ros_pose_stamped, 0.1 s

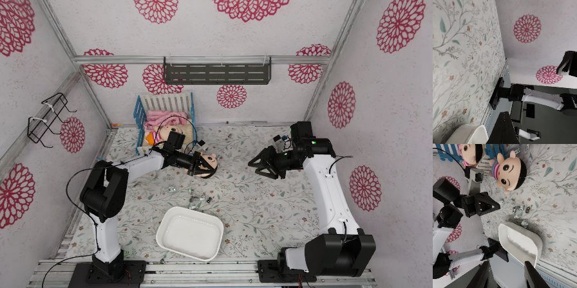R 273 -193 281, 25 71 -65, -19 -63 -76, 40. L 330 -37 173, -23 -94 -26, -13 -23 96, 0. Camera -129 -67 889, 64 1 -77, 0 -100 -2
right_pose: {position: {x: 0.2727, y: -0.1932, z: 0.2813}, orientation: {x: -0.899, y: 0.140, z: -0.074, w: 0.409}}
right_gripper: {position: 0.0400}
left_pose: {position: {x: 0.3301, y: -0.0370, z: 0.1733}, orientation: {x: 0.784, y: -0.122, z: -0.053, w: 0.606}}
left_gripper: {position: 0.0000}

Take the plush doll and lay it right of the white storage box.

right_pose: {position: {x: 0.2726, y: -0.1931, z: 0.2814}, orientation: {x: -0.899, y: 0.140, z: -0.075, w: 0.409}}
right_gripper: {position: 0.0392}
left_pose: {position: {x: 0.3288, y: -0.0272, z: 0.1660}, orientation: {x: 0.804, y: -0.062, z: -0.029, w: 0.591}}
left_gripper: {position: 0.0300}
